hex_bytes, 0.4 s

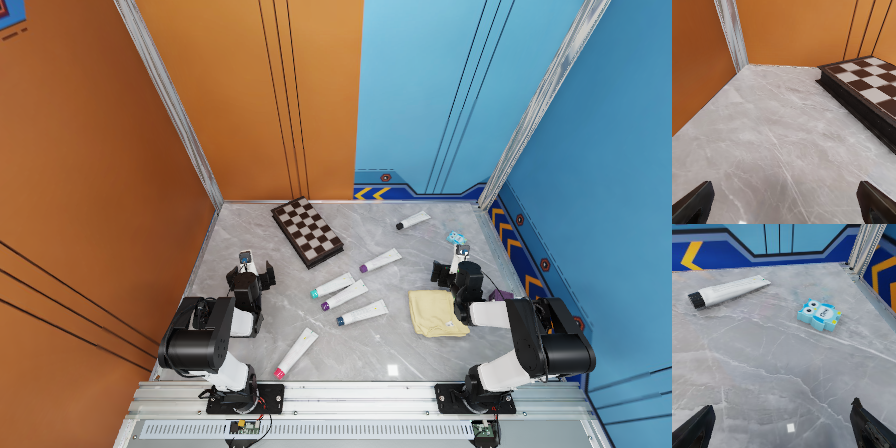R 379 817 509, 15 44 88, 99 -1 -16, 96. L -285 803 497, -23 30 92, 97 5 22, 96. Camera 896, -1 76 65, 100 1 0

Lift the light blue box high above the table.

91C86490470E7AF890000800800800800800800000
